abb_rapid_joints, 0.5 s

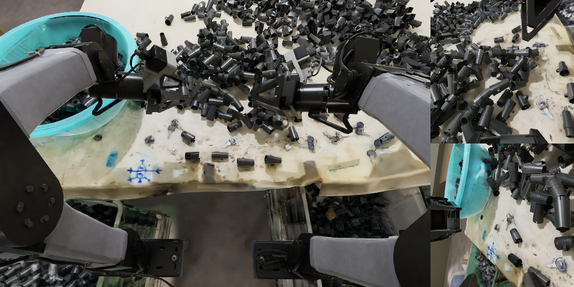R joints -10 90 61 -38 -61 3, 345 -97 181, 34 84 -43, 20 -51 -84, 43. L joints 7 100 71 -46 69 83, 360 82 186, 21 -91 -37, -98 -17 -14, 39. Camera 52 2 563, 42 1 -91, 1 -100 -1
T_ROB_R: MoveAbsJ [-10.3,90.0,60.6,-37.6,-61.0,2.9], vmax, fine, tool0;
T_ROB_R: g_MoveTo 43.3;
T_ROB_L: MoveAbsJ [7.2,99.8,71.2,-46.3,68.6,83.5], vmax, fine, tool0;
T_ROB_L: g_MoveTo 39.2;

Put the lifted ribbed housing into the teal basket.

T_ROB_R: MoveAbsJ [-19.3,103.3,80.9,-71.7,-49.2,-32.3], vmax, fine, tool0;
T_ROB_R: g_MoveTo 43.5;
T_ROB_L: MoveAbsJ [15.4,97.4,75.9,-45.2,56.2,62.5], vmax, fine, tool0;
T_ROB_L: g_MoveTo 0.0;
